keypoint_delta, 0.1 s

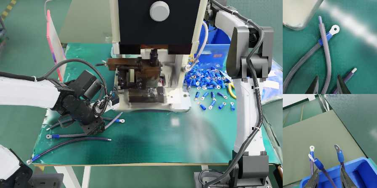R 285 517 939, 10 44 89, 95 23 -23, 34. L -132 678 459, 30 93 22, 58 0 -82, 29. Camera 708, 1 74 67, 100 -2 0

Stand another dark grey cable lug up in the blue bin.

R500500500504501498496499501 L503512501498500501503501494
